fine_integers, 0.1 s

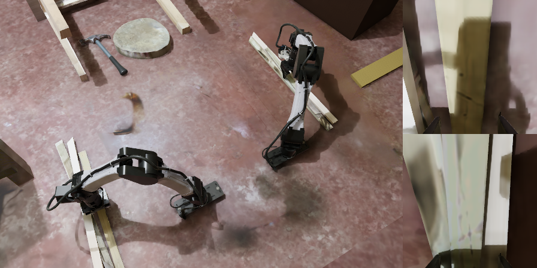R 343 -488 25, 0 -1 -100, -8 -100 1, 49. L 158 580 23, 0 0 -100, -7 -100 0, 50. Camera -378 419 1292, 44 -24 -87, -49 -87 0
34321,-48792,2509,31256,-1228,49,4933,15780,58012,2278,-31392,1070,16,5033

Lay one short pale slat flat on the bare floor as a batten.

34379,-48659,2233,31359,-1271,53,4884,15774,58000,2247,-31392,1070,16,4914
